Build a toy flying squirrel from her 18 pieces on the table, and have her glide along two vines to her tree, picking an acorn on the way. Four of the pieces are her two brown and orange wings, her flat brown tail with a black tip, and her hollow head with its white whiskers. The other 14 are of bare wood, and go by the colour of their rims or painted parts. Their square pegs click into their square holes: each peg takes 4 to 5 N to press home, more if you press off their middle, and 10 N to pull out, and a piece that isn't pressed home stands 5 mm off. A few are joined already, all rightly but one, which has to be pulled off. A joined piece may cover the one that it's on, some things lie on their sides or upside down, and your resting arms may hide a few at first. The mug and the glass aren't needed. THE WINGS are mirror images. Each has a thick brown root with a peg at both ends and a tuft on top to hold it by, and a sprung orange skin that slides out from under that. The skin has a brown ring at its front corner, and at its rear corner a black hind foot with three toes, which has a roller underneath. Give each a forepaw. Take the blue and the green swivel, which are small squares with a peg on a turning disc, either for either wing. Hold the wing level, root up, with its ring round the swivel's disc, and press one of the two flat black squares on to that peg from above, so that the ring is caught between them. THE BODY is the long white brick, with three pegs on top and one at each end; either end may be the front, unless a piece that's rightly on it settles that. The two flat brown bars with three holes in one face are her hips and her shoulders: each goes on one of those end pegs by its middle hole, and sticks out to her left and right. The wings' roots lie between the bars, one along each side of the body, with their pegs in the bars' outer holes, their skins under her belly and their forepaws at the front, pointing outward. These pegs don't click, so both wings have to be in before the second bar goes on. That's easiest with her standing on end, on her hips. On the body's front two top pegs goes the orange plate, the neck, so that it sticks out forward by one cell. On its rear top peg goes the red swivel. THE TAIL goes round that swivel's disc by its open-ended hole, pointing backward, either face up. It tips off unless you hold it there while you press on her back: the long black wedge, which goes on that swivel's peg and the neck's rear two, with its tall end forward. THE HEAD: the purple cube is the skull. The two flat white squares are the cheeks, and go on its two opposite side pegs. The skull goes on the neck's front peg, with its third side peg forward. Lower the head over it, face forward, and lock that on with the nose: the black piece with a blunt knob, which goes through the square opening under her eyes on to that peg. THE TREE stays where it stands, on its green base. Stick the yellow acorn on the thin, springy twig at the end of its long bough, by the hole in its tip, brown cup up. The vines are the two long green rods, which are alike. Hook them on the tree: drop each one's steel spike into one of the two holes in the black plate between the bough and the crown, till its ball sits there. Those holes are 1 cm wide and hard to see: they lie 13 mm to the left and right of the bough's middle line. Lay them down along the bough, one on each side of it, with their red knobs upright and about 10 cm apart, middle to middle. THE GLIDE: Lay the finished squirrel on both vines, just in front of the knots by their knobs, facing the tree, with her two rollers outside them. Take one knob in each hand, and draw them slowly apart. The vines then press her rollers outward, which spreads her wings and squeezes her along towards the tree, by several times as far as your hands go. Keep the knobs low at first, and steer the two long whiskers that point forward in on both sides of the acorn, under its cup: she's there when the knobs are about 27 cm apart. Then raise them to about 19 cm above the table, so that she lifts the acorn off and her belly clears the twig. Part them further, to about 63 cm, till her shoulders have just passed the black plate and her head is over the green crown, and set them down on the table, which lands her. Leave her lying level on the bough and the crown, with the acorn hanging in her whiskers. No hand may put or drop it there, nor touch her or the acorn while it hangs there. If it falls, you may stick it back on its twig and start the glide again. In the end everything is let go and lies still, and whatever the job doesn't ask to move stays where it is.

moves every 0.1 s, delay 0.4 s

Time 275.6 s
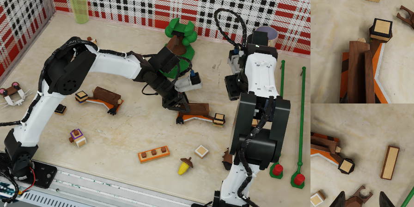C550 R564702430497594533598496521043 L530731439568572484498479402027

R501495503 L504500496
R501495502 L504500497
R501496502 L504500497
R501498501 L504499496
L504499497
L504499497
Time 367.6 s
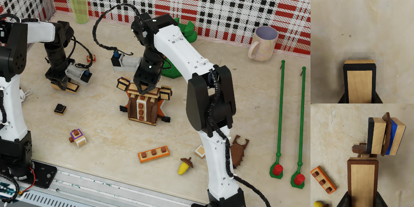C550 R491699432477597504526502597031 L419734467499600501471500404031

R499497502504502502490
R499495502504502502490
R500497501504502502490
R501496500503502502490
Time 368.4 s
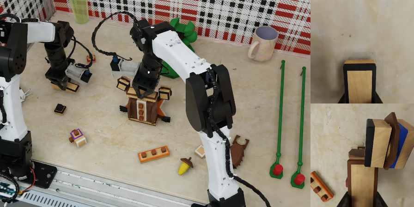C550 R490704433477597505526502596031 L419734467499600501471500404031

R501496500502502501490
R500496500502502501490
R500496500502502501490
R501496500502502501490
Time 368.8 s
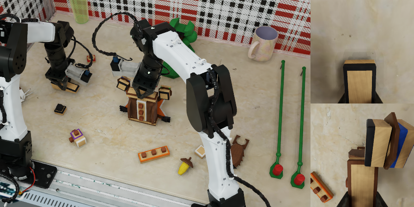C550 R490704433476597505526501596031 L419734467499600501471500404031

R501496500502502501490
R501496500502502501490
R501496500502502501490
R500496500502502501490
R500496500
R500496500
R500496500
R500496500
R501496500
R501496500
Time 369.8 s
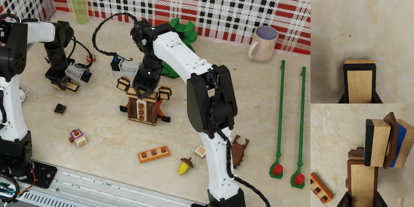C550 R490704433476597506527501596031 L419734467499600501471500404031

R500496500
R501496500
R501496500
R501496500
R500496500
R501496500
R501496500
R501496500
R501494500
R501492499
R501488499
R501483499
R501485499
R501490500
R502498499
R502501499
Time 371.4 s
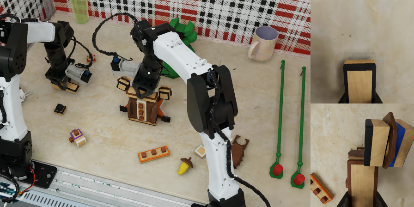C550 R490704433476597506528501596031 L419734467499600501471500404031

R501502499
R501501500
R501499501
R501499500
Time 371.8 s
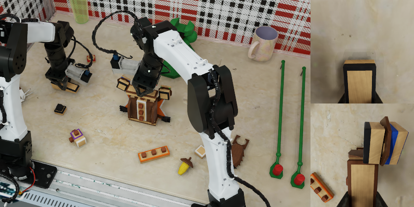C550 R490702433476597507528500596031 L419734467499600501471500404031

R501497500
R501496500
R501496500
R501496500
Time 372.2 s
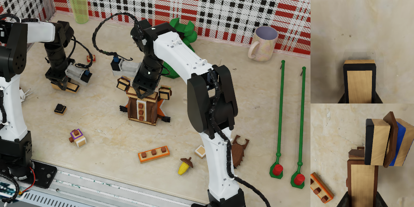C550 R490704433476597506528501596031 L419734467499600501471500404031

R501496500
R501496500
R501497500
R501498500
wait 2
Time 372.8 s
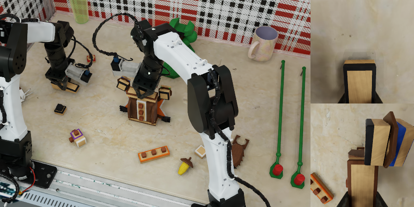C550 R490704433476597507528500596031 L419734467499600501471500404031

hold
R501502500
R502503500
R502504500
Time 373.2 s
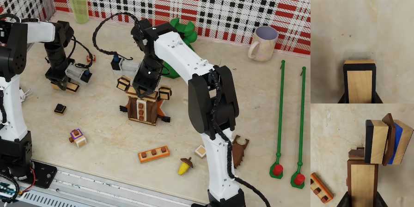C550 R490703433475597507528500596031 L419734467499600501471500404031

R501505501
R501505502
R501506502
R505519497497500497490
R509531493493500494490
R513541488490501491490
R517550484486501488490
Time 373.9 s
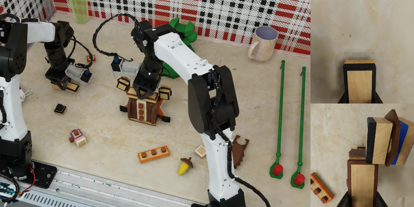C550 R490704433475597507528500596031 L419734467499600501471500404031

R519552482484501486490
R519555482483501486490
R518555482483501486490
R518554482483501486490
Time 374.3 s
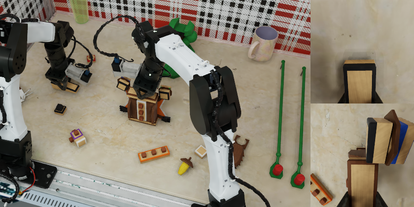C550 R490704433474596509528498596030 L419734467499600501471500404031

R512541489487500490490
R506527495492500494490
R503518499495500497490
R499509503498500499490
R501510502497500498490
R501511501497500498490
R501511502497500498490
R501511501497500498490
R501511501497500498490
R501511501497500498490
R501511501497500498490
R501511502497500498490
R501511502497500498490
R501510501497500498490
R501510501497500498490
R501510500
R501507500
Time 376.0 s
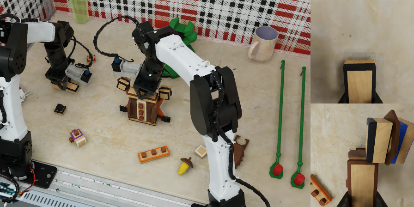C550 R490704433474596510528498596031 L419734467499600501471500404031

R501505500
R501505500
R501505500
R501505500
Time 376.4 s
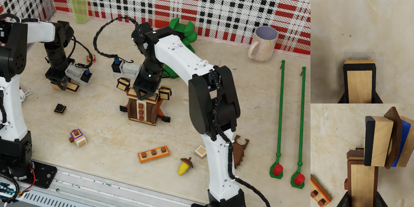C550 R490705433475596509528498596031 L419734467499600501471500404031

R501505500
R501505500
R500505499
R500504499
R500504499
R500504499
R500504499
